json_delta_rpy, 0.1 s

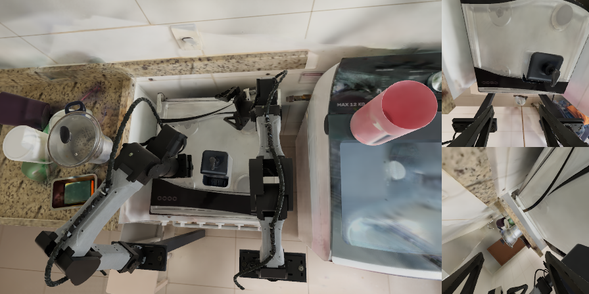R 510 -66 97, 22 89 -39, -56 -21 -80, 92. L 288 48 170, 10 -3 -100, 7 -100 3, 71. Camera 172 -212 937, 23 17 -96, 3 -99 -16

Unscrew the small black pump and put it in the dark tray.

{"left": {"position": {"x": 3.8, "y": -11.5, "z": -3.8}, "rotation": {"roll": 0.5, "pitch": -0.4, "yaw": -2.2}, "grip": 0.75}}
